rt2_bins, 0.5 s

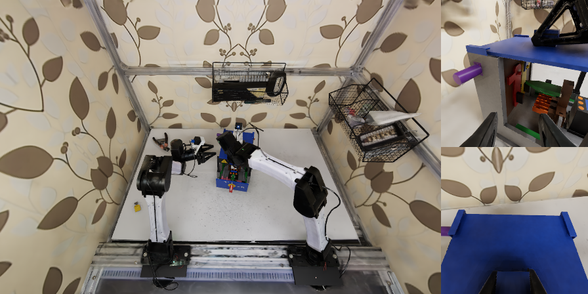R 454 -2 209, 85 -14 -51, -16 -99 0, 26. L 456 123 144, 30 -95 -4, -95 -30 -1, 45. Camera -127 70 889, 63 1 -78, 1 -100 -1

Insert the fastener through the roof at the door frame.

0 122 127 132 128 126 126 155 128 128 128 128 128 128 132
